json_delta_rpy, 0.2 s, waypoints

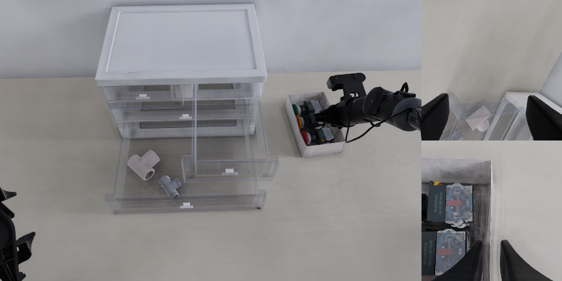R 528 -302 34, 54 7 -84, 12 -99 0, 14. L 208 348 190, 60 9 -79, 72 36 59, 67. Camera 12 32 697, 56 -1 -83, -2 -100 0

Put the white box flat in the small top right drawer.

{"right": {"position": {"x": 1.8, "y": -0.1, "z": 2.7}, "grip": 0.02}, "left": {"position": {"x": -0.1, "y": 0.1, "z": -0.1}}}
